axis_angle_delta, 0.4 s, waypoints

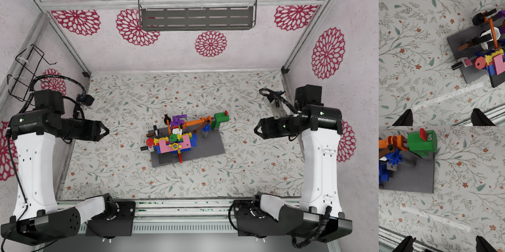R 253 -295 268, 33 29 -90, 23 -95 -22, 57. L 254 297 269, 34 -29 -89, -23 -95 22, 59. Camera -42 -35 905, 44 1 -90, -1 -100 -2

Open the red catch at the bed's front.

done
